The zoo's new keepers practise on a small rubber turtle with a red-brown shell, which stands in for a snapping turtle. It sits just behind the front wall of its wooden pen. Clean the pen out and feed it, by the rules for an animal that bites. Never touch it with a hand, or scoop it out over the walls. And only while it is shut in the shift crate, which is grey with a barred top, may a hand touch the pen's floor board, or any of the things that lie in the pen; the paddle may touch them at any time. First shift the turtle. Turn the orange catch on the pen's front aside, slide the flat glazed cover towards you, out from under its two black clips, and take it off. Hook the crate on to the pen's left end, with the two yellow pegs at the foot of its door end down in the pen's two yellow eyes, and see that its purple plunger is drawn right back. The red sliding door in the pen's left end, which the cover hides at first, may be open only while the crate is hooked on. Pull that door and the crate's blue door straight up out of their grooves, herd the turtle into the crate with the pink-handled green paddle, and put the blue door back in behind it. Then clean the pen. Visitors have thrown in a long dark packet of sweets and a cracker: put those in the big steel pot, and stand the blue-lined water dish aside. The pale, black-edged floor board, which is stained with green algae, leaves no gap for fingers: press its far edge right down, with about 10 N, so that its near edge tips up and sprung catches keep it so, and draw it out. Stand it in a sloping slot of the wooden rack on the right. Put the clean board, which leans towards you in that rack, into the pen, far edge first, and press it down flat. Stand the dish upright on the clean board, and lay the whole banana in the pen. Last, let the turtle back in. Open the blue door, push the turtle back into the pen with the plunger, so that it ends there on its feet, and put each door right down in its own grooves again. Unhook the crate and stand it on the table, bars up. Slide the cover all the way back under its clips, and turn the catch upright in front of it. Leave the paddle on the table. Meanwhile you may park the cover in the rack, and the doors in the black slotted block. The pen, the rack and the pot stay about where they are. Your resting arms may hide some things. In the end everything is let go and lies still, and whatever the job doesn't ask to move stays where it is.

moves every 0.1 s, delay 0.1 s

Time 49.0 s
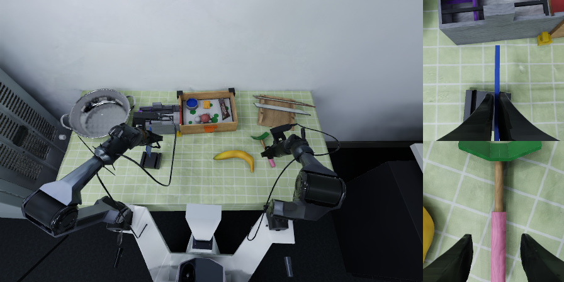C563 R572722349490594532595499531039 L441695349502590544600501494004

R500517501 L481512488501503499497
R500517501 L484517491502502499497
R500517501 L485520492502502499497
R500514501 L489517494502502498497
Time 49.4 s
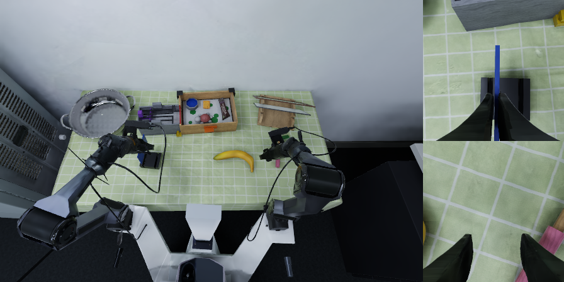C563 R572728349490594532595499531039 L435701345503590544599501490004

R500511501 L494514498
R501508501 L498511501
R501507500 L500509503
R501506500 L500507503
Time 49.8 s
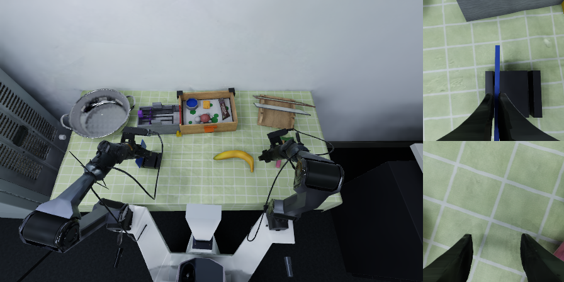C563 R572730349490594533595499531039 L434706344506589545599500487004

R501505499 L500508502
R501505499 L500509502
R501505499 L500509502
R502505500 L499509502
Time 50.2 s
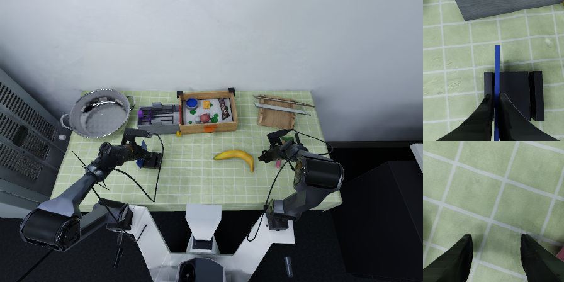C563 R572732349490594533595499531039 L434709344506589546599500487004

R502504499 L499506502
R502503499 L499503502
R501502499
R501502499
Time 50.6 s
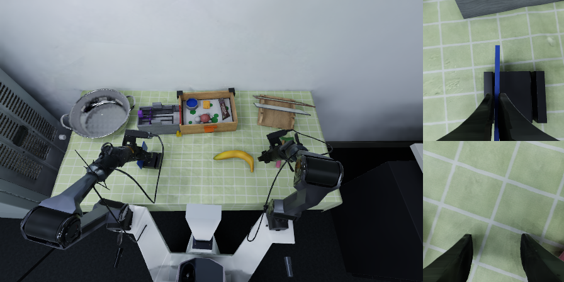C563 R572732349490594533595499531039 L434710344506589546599500487004

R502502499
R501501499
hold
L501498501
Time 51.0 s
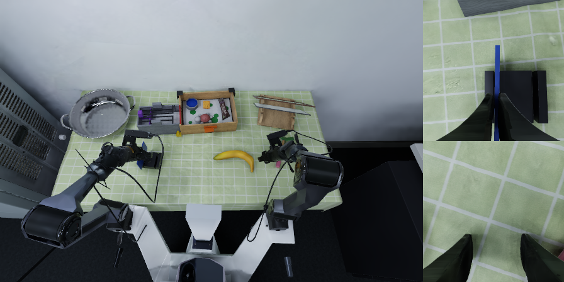C563 R572732349490594533595499531039 L433711344506589545599500488004

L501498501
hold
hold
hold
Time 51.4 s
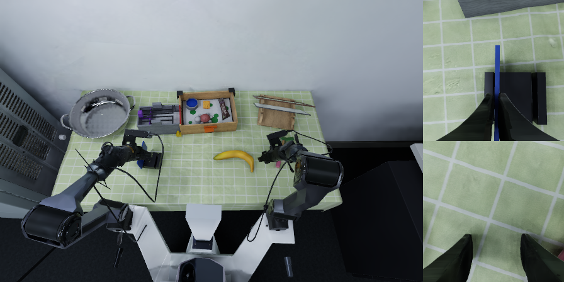C563 R572732349491594533595499531039 L433710344506589546599499489004

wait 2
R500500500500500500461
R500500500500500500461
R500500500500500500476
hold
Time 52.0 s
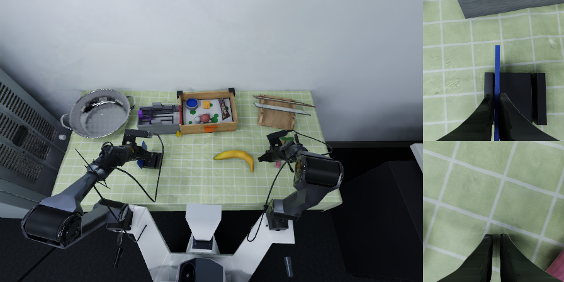C563 R572732349491594533595499531000 L433710344506589546599499489004

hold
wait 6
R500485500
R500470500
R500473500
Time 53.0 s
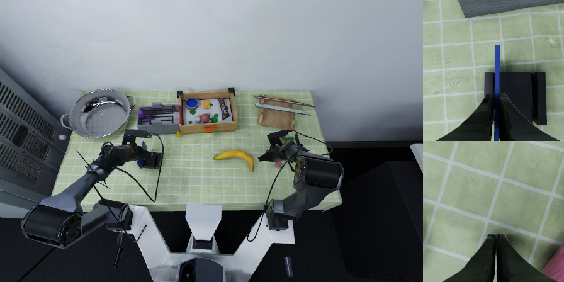C563 R572729349491594534596498529000 L433710344506589545599499489004

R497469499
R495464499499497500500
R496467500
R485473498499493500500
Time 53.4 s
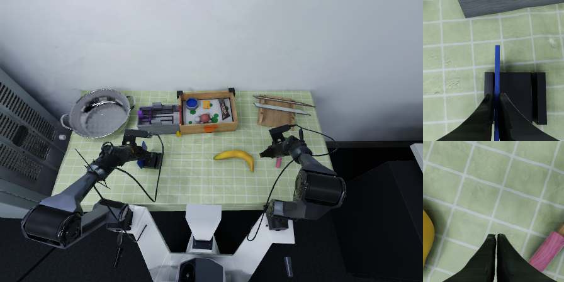C563 R571719349490594533595499531000 L433710344506589545599499489004

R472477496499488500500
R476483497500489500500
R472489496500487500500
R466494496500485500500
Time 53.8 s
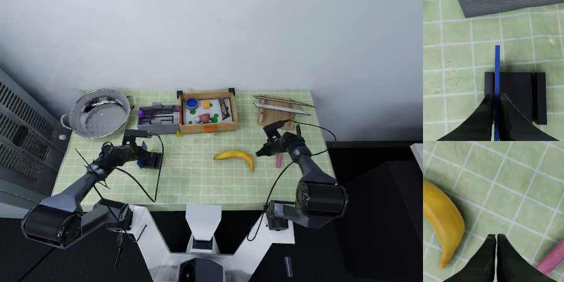C563 R563714348486594531591499542000 L433710344506589545599499489004

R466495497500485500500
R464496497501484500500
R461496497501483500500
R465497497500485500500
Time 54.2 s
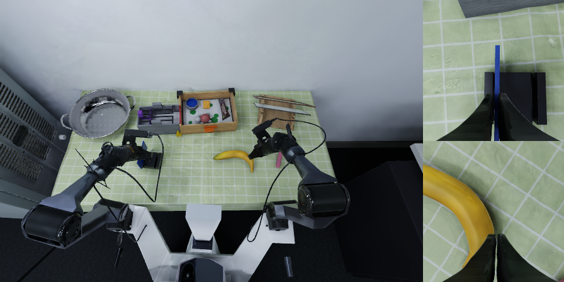C563 R551714346480594528581499558000 L433710344506589545599499489004

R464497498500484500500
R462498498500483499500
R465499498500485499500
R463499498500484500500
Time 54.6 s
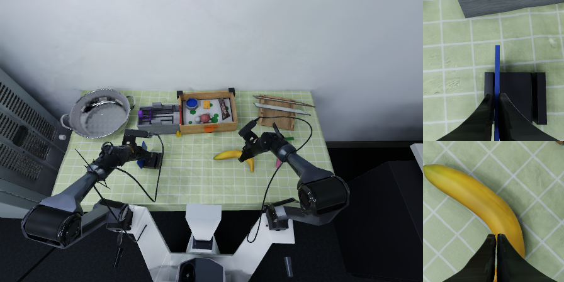C563 R538714345476594524569499572000 L433710344506589545599499489004

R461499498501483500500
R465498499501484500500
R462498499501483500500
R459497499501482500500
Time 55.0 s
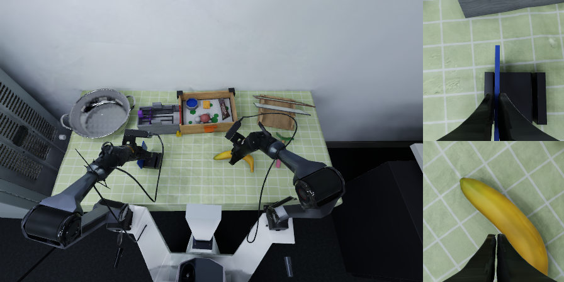C563 R527714344473594520556499583000 L433710344506589545599499489004

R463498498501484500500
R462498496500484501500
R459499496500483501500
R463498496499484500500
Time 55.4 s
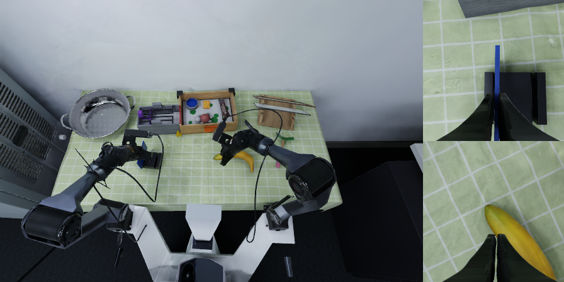C563 R515714344469594516540498592000 L433710344506589545599499489004

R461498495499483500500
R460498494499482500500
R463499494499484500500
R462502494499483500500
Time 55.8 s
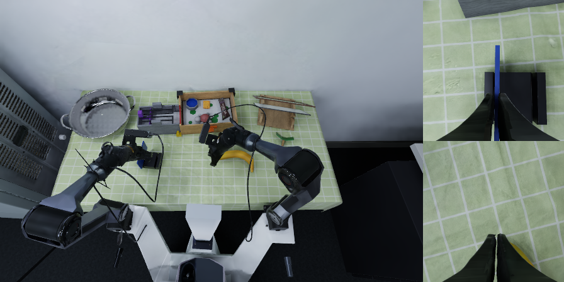C563 R502714343467594510523498597000 L433710344506589545599499489004

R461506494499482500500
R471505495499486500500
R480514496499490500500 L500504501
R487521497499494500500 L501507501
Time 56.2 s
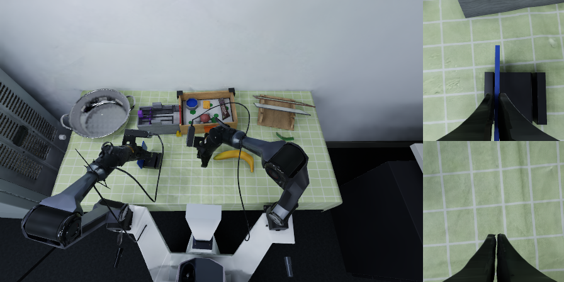C563 R492717341466594504507499600000 L433710344506589545599499489004

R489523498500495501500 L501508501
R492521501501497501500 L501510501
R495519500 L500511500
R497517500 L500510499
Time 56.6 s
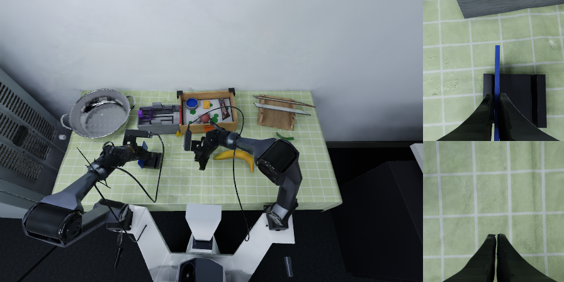C563 R490725341467594502504499600000 L434712345506589546599499490004

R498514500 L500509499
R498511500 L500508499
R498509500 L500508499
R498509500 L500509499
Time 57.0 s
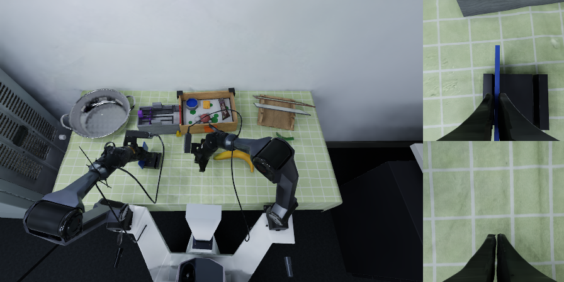C563 R490729341466594503504499600000 L434713345506589546599499490004

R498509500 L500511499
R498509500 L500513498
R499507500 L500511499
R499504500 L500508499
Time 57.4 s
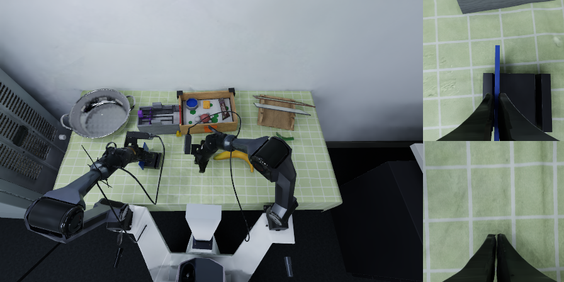C563 R490732341466594503504499600000 L434715345506589546599499490004

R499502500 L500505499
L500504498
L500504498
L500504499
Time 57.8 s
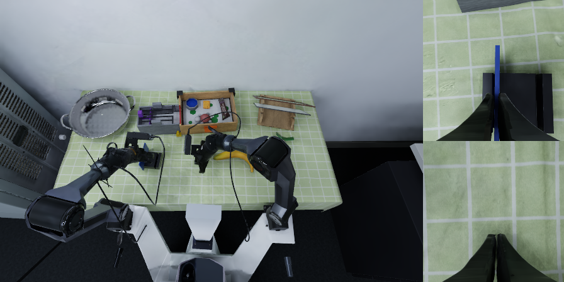C563 R490732341466594502504499600000 L434716345506589546599499490004

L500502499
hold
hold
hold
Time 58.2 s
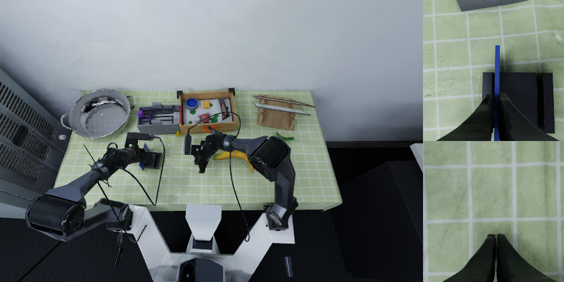C563 R490732341466594502503499600000 L434716345506589546599499490004

R500485500500500500540
R500470499500500500540
R500471499499500500529
R502466500500500500509
R504464500500501500500
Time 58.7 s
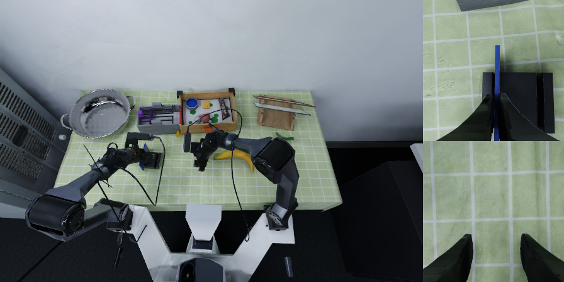C563 R490726341465594502503499600040 L434716345506589546599499489004

R512463500500506500500
R520465502500511500500
R532478503500517499500
R542490504499522499500
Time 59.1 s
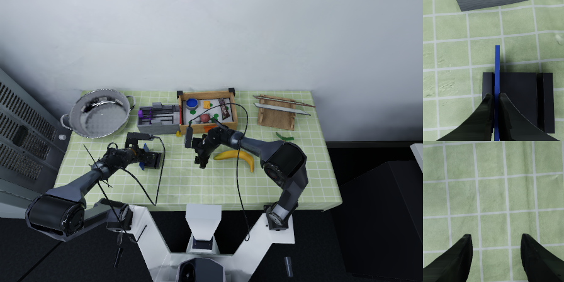C563 R493715341465593506513499599040 L434716345506589546599499489004

R547499505499524499500
R546500507500525500500
R545499509501526500500
R545498509502526500500
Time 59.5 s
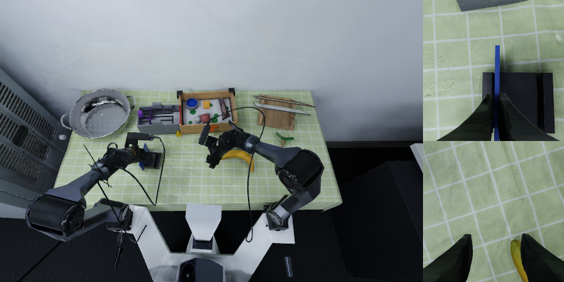C563 R508716341469594512538501592040 L434716345506589546599499489004

R546498509502526500500 L500501500500500501515
R546499509502525501500 L500500500500500501515
R546499508502525501500 L500499500500500500511
R545499508502525500500 L500496503
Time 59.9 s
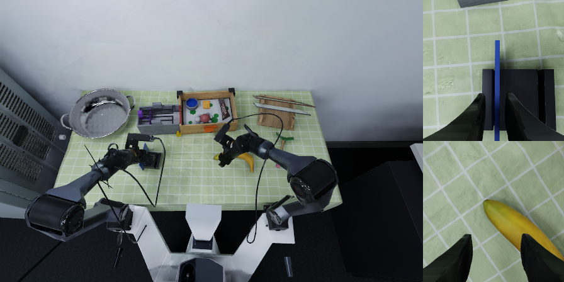C563 R523716343473594521562500578040 L434717344505589545599500489017

R545499508502526500500 L500483503
R546499508502526500500 L500471503
R546500507501526500500 L503463508501498499500
R546500507501525500500 L507462512
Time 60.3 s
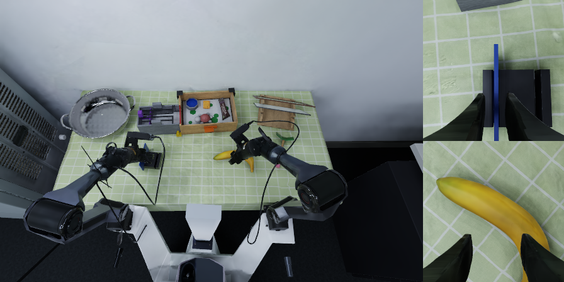C563 R537717344481594528582500557040 L434712344505589545599500488017

R545499507502524500500 L514466521501496499500
R544499506502523500500 L520470527501496499500
R532498505502518500500 L516479524501496500500
R528499505502516500500 L517484525500496500500
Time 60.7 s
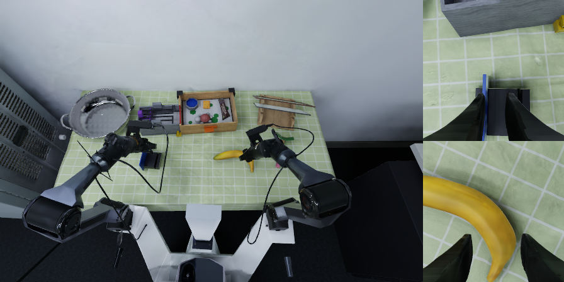C563 R550717345488594532594500535040 L439702352505589546600499492017

R528499505502515500500 L519484528500496500500
R531499505501516499500 L523481532500496500500
R523498504501511499500 L516485523501497500500
R523498503501512499500 L516490524501496500500
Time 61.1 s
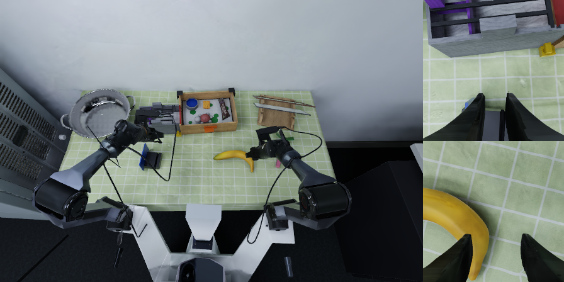C563 R558718346494594533598500520040 L446698360503589546600499495017

R526499503501513499500 L519493528501496500500
R530499503501516500500 L524492535501495500500
R522499502501512500500 L517493525501497500500
R523499503501512499500 L517496525500496500500
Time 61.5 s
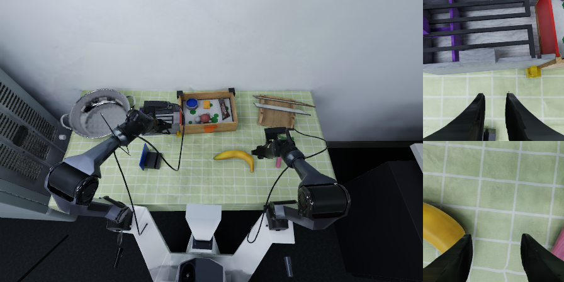C563 R566718347498594534600500506040 L453697369502589546600499498017

R526499503501513499500 L519499528500496501500
R531500503501516499500 L524501535501495500500
R523500503501511499500 L517499525501497500500
R523500503501511499500 L517501525501497500500
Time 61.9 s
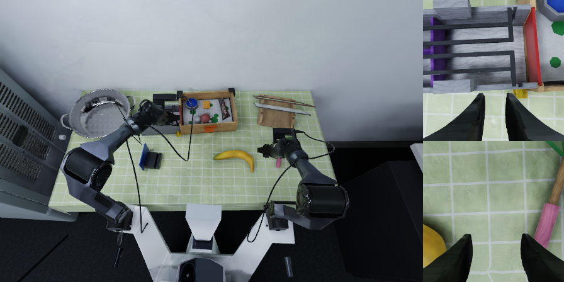C563 R573718347503594534600500491040 L460699378500589546600499502017

R524500504501512499500 L517502526501497500500
R525500504500513499500 L518503528501496500500
R523499504501512499500 L516503524501496500500
R516498505501508499500 L510500516
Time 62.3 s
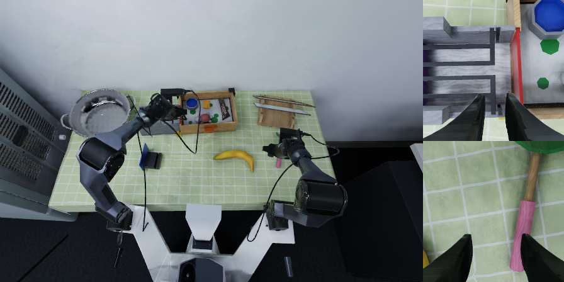C563 R579719347507594533598500479040 L465701386499589545600499505017

R514498505501506499500 L508499513
R513497505501505499500 L507499512
R513497505501505499500 L507499512
R511497504502505499500 L507499511501498500500
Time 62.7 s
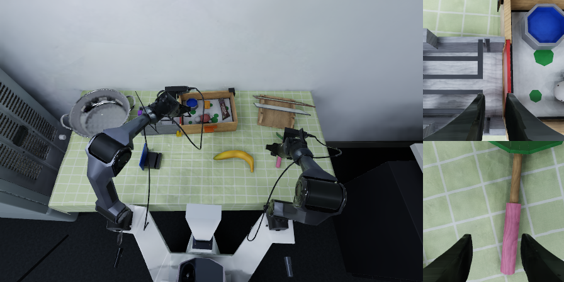C563 R582719347509594532596500474040 L468703389498589545600499506017

R510497504501505499500 L506498510
R510498504501504499500 L505497509
R510498504501504499500 L505497509
R510498503501504499500 L505497509501498501500
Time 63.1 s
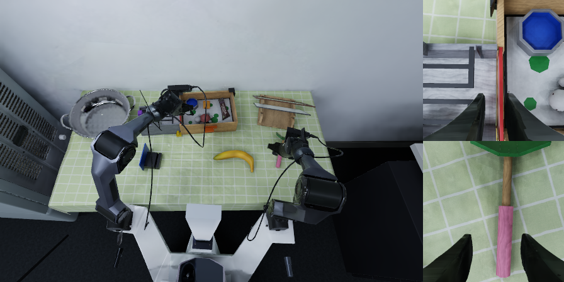C563 R584719347510594532595500470040 L470704392498589545600499507017

R508497504501503499500 L503497507
R507497504 L502496504
R505497504 L500495502
R505497503 L500495502
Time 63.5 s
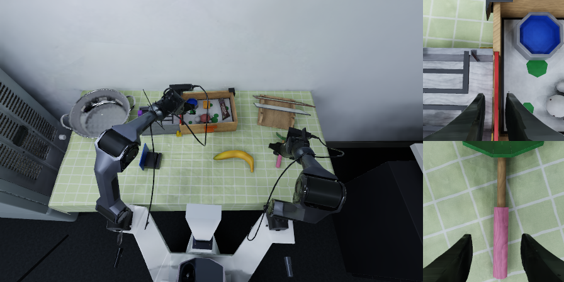C563 R585720348511594531595500468040 L471705393497589545600500508017

R505497503 L500495502
R505497504 L500495502
R504497503 L500495502
R502498502 L500497501
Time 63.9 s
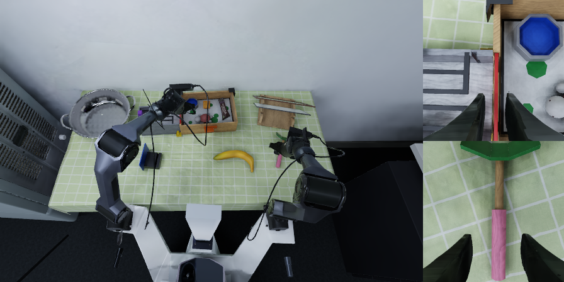C563 R586719348511594532595500467040 L471704393496589546600500508017

hold
hold
hold
R500511500 L500508500
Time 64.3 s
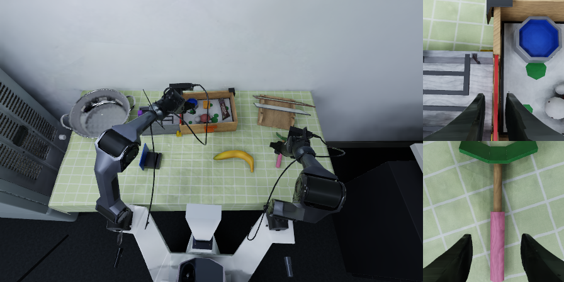C563 R586719348512594532594499467040 L471704393496589546600500509017

R500520500 L500515501
R499522500500501500500 L500517501
R499521498 L501518501
R498518498 L501515501
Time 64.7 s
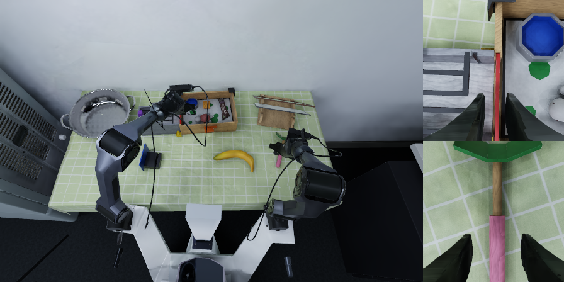C563 R587724349513594533594499466040 L471707393495589546600500509017

R497517498 L501513500
R497515497 L501511500
R497513497 L501510500
R497511497 L502510500
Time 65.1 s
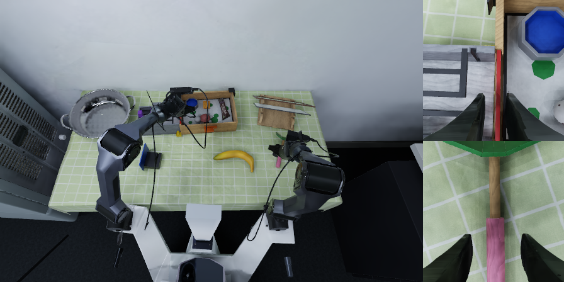C563 R587728349513594533594499465040 L470710394495589546600500509017

R497511497 L501510500
R497512496 L501511500
R497510496 L501510500
R497507496 L501507500
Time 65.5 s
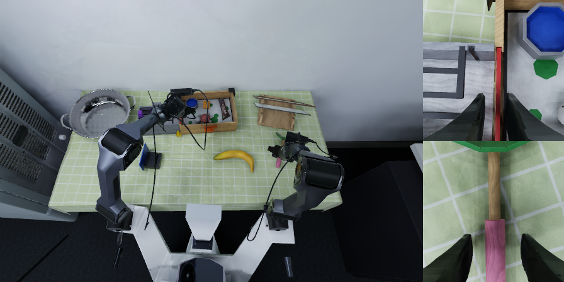C563 R587731350513594533594499465040 L470712394495589546600500509017

R497505496 L501505500
R496504496 L501504500
R496504496 L501504500
R497503496 L501504500
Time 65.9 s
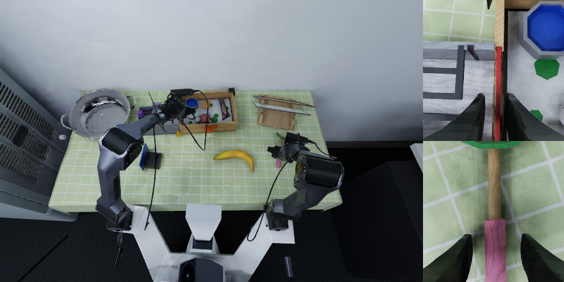C563 R587732349513594533594499465040 L471713394496589546600500509017

R498501498 L501503500
hold
hold
hold
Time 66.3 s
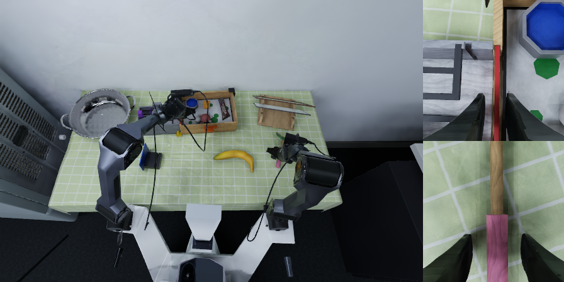C563 R586732349513594532594499466040 L471714394496589546600500509017

hold
R500500500500501500460
R500500500500501500460
R501500500500500500475
R501500500500500500484
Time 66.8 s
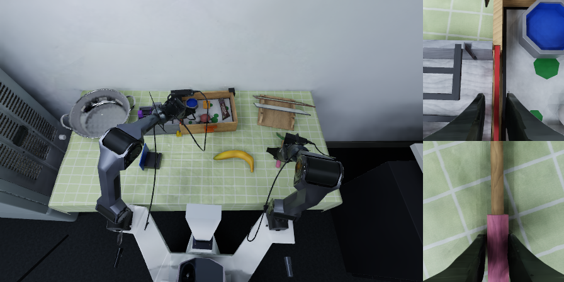C563 R586732349513594532594499465017 L471714394496589546600500509017

R500500500500500500484
R500500500500500500484
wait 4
R500485500
R500470499
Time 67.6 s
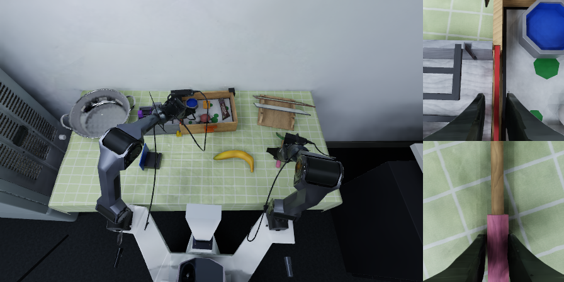C563 R586732348513594532594499466017 L471714394496589546600500509017

R500470500
R499466501
R498463500500498500490
R489463500500493499490
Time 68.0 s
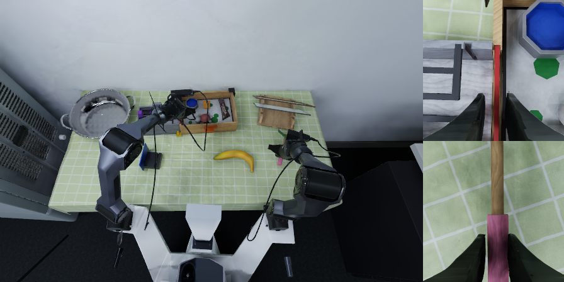C563 R586721348513594532594499466017 L471714394496589546600500509017

R480466499500489499490
R468478498500482499490
R461487497500478500490
R457494497500475500490
